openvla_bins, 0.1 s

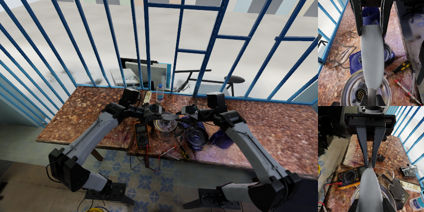R 94 53 629, -91 8 40, 7 -94 34, 29. L 1 58 660, 87 23 43, -7 93 -36, 11. Camera 858, 2 -65 -76

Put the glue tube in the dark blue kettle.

128 128 128 128 128 128 66 128 128 128 128 128 128 0
